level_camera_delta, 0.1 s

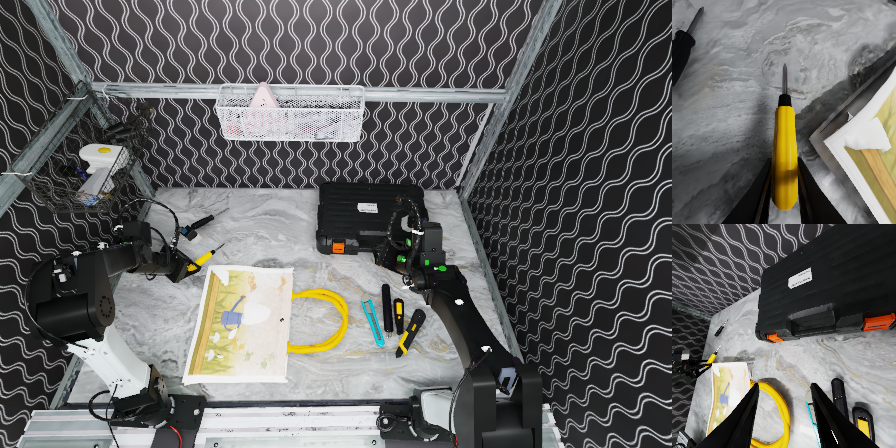R 141 714 484, -39 63 67, 85 53 -1, 51. L -395 852 522, 43 79 44, 78 -8 -62, 21. Camera 893, 2 78 63, 100 -3 0

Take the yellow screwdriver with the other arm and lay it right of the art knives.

R462504494485486520499 L561445481495480472490
